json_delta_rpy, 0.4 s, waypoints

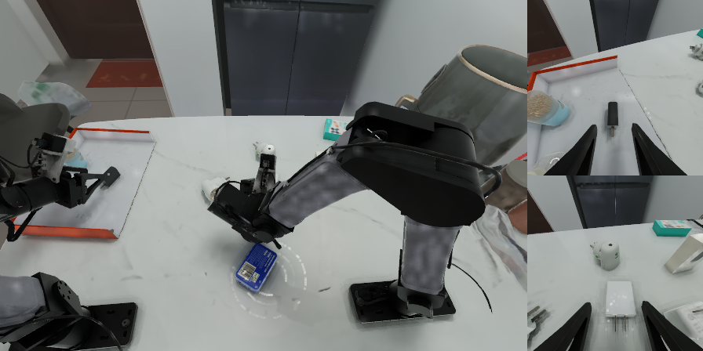R 288 -64 36, 88 -23 -42, -24 -97 2, 68. L 312 358 72, 77 -39 -51, -44 -90 2, 49. Camera -84 -2 563, 60 -8 -79, -9 -100 4

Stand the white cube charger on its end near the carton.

{"right": {"position": {"x": 9.9, "y": -6.0, "z": -18.9}, "rotation": {"roll": 0.0, "pitch": 1.0, "yaw": 0.3}, "grip": 0.73}}
